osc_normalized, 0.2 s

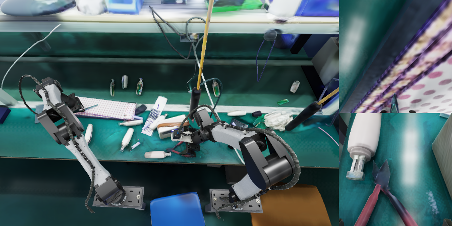R 230 -16 33, -5 67 -74, 100 7 -1, 87. L 425 524 30, 25 -19 -95, 87 48 13, 21. Camera -80 12 836, 52 3 -85, 3 -100 -2

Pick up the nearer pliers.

[0.000, -0.001, -0.021, 0.000, 0.000, 0.000, -0.86, 0.000, 0.000, 0.000, 0.000, 0.000, 0.000, 0.53]
